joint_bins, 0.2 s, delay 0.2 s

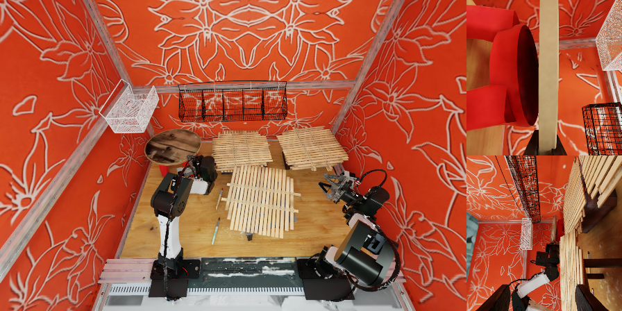R joints -40 70 23 48 -86 91, 283 -323 231, 70 72 0, 0 0 -100, 59. L joints -21 115 57 53 -66 -89, 478 289 169, 70 71 -5, 11 -4 99, 9. Camera -159 35 909, 66 2 -75, 0 -100 -3

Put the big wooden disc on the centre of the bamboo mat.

128 128 128 128 128 128 161 128 127 128 127 128 128 0
